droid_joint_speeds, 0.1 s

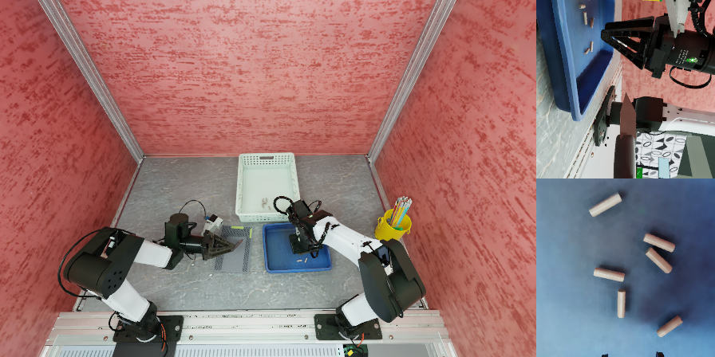R joints 29 86 50 -46 3 18, 240 -186 44, 15 2 -99, 19 -98 1, 24. L joints -18 95 22 46 73 -65, 218 65 103, -5 -99 -14, 1 -14 99, 10. Camera -133 -58 888, 64 -1 -77, -1 -100 0

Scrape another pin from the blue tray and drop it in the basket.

[0.00, 0.05, -0.06, 0.12, 0.00, 0.06, 0.75, 0.00, 0.00, 0.00, 0.00, 0.00, 0.00, 1.00]
